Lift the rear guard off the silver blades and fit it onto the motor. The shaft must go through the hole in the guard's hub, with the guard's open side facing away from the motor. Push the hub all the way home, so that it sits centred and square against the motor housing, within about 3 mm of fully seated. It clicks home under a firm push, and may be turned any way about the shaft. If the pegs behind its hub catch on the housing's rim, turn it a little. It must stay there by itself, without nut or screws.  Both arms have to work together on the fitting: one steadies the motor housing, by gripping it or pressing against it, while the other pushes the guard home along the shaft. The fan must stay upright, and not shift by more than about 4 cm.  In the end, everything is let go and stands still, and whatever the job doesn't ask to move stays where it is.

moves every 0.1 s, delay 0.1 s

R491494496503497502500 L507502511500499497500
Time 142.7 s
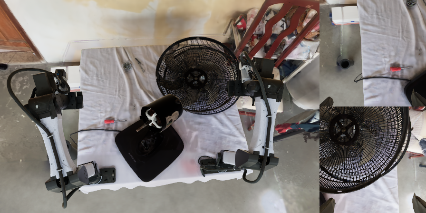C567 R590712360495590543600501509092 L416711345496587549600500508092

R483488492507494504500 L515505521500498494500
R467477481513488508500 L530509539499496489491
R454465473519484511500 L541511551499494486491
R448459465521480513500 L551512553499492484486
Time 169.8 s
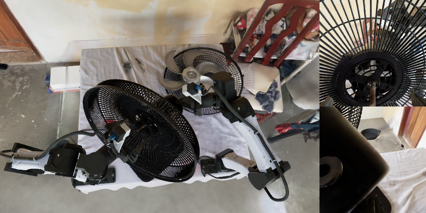C567 R523697333408538506507502600000 L489678304569520570571498430091

R498497496500504499500 L507514502499503503500
R499497496500504499500 L507515502500503504500
R500500500500500500500 L500500500500500500500
R500500500500500500500 L500500500
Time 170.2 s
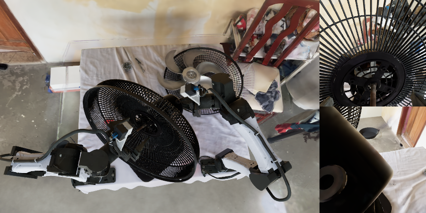C567 R522697332408539508509501600000 L490679305569520570571498430091

hold
hold
hold
L502504502
L503506503500501501500
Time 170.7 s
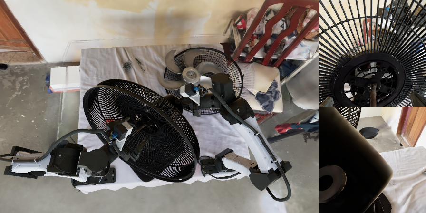C567 R522697332408539508509501600000 L490679305569519570571497430091

L504507502
L505511502500502503500
L507514502499503504500
L506514501499503504500
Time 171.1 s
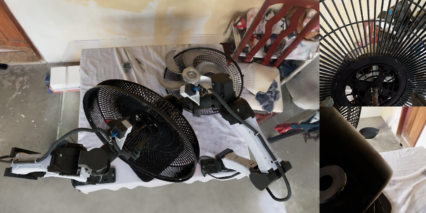C567 R522697332408539508509501600000 L490678306568518571572496431091

L508514500499503504500
L509515501500504504500
L508514501500503504500
L508516501500504505500
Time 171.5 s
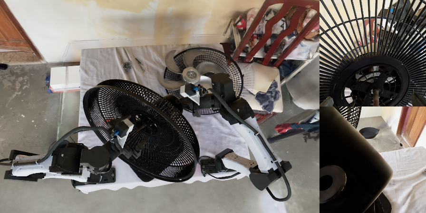C567 R522697332408539508509501600000 L491679307569519570572496431091

L508515501500504504500
L508515501499503504500
L508515500499503504500
L508515502499503504500
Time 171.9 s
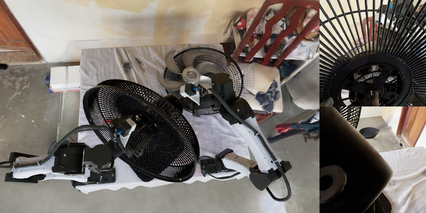C567 R522697332408539508509501600000 L492681308569520570571497430091

L508514502500503504500
L509514502500503504500
L511514502500503504500
L510514502499503504500
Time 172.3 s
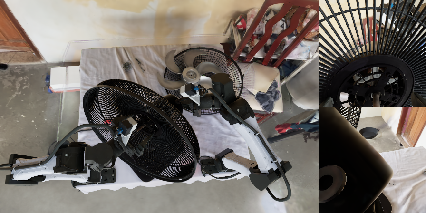C567 R522697332408539508509501600000 L493682309569520569571497430091

L511516503499503504500
L512517504499503504500
L512518502499503505500
L512518502499503506500
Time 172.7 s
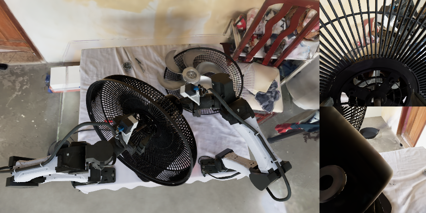C567 R522697332408539508509501600000 L494682311569519569571496430091

L513518503499503505500
L512517503499503505500
L513519503499503505500
L514519504499503505500
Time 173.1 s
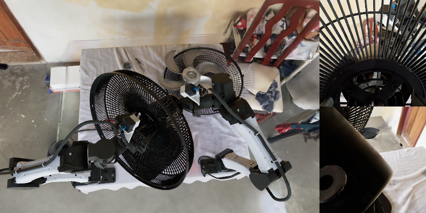C567 R522697332408539508509501600000 L495682312569519570571497430091

L513519503499503505500
L500500500500500500500
L500500500
hold
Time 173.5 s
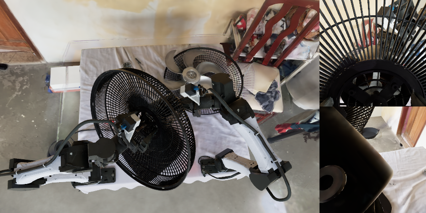C567 R522697332408539508509501600000 L496681312570517569571496429091

hold
L501502501
L501503500
R505497496500496502500 L501506499499500503500
